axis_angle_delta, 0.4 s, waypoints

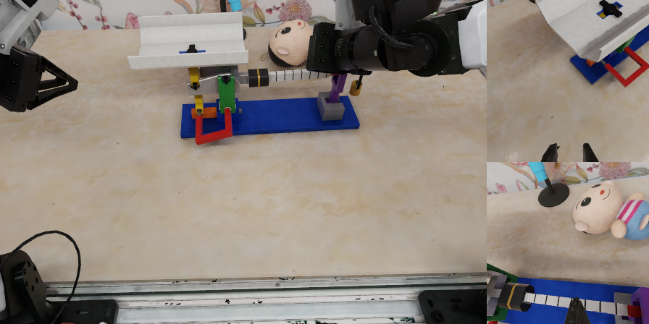R 387 -98 162, 79 28 -54, 17 -95 -25, 0. L 269 277 200, 62 -42 -66, -57 -82 -1, 21. Camera -111 36 481, 63 -1 -77, -2 -100 -1

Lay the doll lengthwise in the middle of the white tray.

right position: 4.7 -4.4 0.6; rotation: 0.66 0.65 -0.38 31.3
left position: 0.0 0.0 0.0; gripper: 2.2
